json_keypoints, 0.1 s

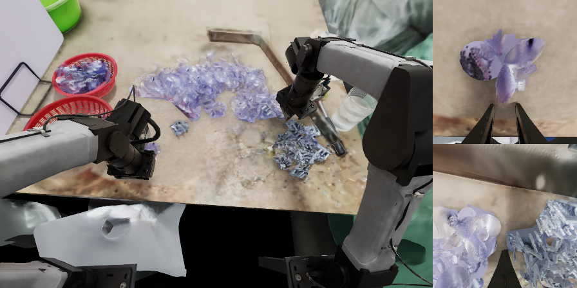R 425 -252 28, 2 -6 -100, -88 -47 1, 0. L 261 184 14, 10 -2 -99, -9 -100 1, 32. Camera 58 4 558, 46 -4 -89, -4 -100 3
{"right": {"points": [422.7, -244.7, 147.9, 434.2, -247.0, 28.1, 416.6, -256.4, 28.2]}, "left": {"points": [249.4, 185.6, 133.1, 259.2, 157.9, 13.9, 263.6, 209.3, 13.5]}}

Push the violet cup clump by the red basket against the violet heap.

{"right": {"points": [424.8, -244.9, 148.3, 437.1, -247.3, 28.6, 419.5, -256.7, 28.6]}, "left": {"points": [241.7, 185.3, 133.3, 250.1, 158.3, 13.8, 254.8, 209.7, 13.7]}}
